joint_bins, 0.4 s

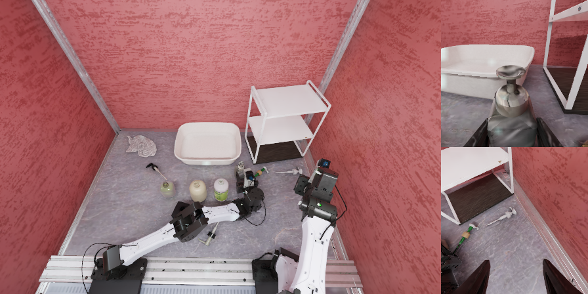R joints -24 52 50 -38 0 1, 262 -425 234, 70 -32 -63, -42 -91 -1, 60. L joints -65 175 140 35 -80 0, 414 -187 56, 96 26 -1, 26 -96 -1, 48. Camera -110 -89 898, 64 1 -77, 1 -100 0

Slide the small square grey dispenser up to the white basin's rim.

128 129 129 127 127 128 166 128 127 128 123 128 124 11
